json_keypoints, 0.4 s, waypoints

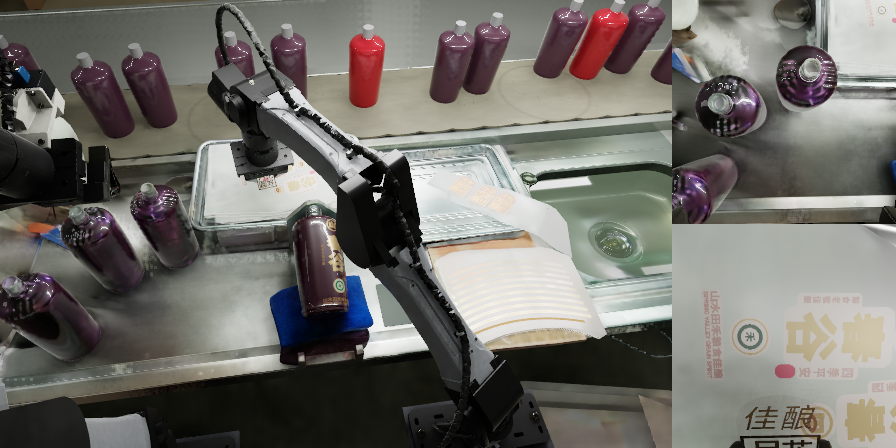R 473 60 101, 30 5 -95, 17 -99 0, 35. L 272 272 314, 48 -2 -88, -1 -100 1, 93. Camera -113 4 711, 59 -8 -80, -13 -99 1
{"right": {"points": [437.0, 53.6, 214.7, 468.7, 87.2, 100.6, 478.0, 32.7, 100.5]}, "left": {"points": [214.3, 274.2, 419.7, 271.1, 215.7, 315.0, 272.7, 328.9, 313.9]}}

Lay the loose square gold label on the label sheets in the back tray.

{"right": {"points": [439.6, 61.1, 196.5, 473.0, 94.8, 83.0, 482.3, 41.7, 82.8]}}
